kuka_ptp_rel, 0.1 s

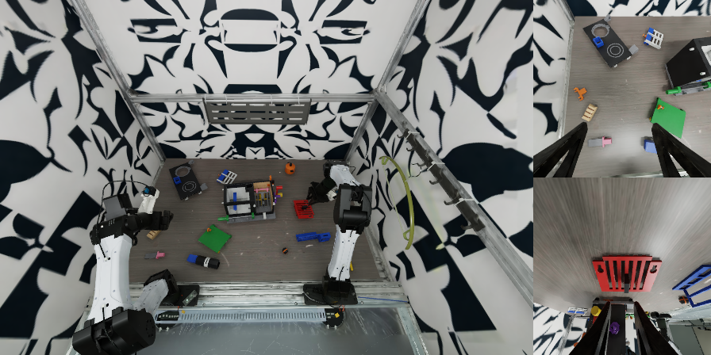R joints -6 122 97 -70 -24 74, 392 -274 72, -5 41 -91, -99 -16 -2, 30. L joints 24 53 54 -56 17 24, 239 353 210, 62 -5 -78, -10 -100 -1, 89. Camera -129 -46 891, 63 -2 -77, -1 -100 1

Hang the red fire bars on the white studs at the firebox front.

R: PTP_REL {A1 0.13, A2 0.37, A3 -0.51, A4 0.36, A5 -0.31, A6 -0.12}
R: GRIP(29.5)
L: GRIP(89.9)
